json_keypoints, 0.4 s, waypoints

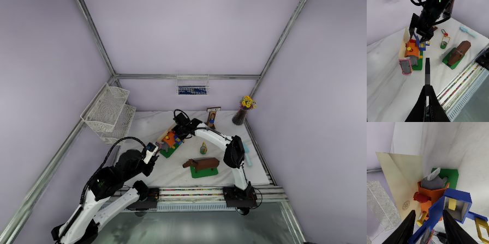R 359 100 169, 35 42 -84, -54 -64 -55, 49. L 128 203 281, 61 -48 -64, -62 -78 -1, 6. Camera -125 63 892, 63 -2 -77, -1 -100 1
{"right": {"points": [317.1, 49.8, 269.6, 377.7, 122.2, 188.0, 340.9, 78.1, 150.4]}, "left": {"points": [55.3, 260.2, 357.5, 120.1, 193.2, 280.9, 135.9, 213.1, 281.1]}}

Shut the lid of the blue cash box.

{"right": {"points": [291.7, 15.6, 290.2, 353.6, 89.5, 210.9, 317.3, 45.8, 171.8]}, "left": {"points": [55.2, 260.3, 357.4, 121.6, 195.5, 280.6, 134.1, 211.2, 280.8]}}
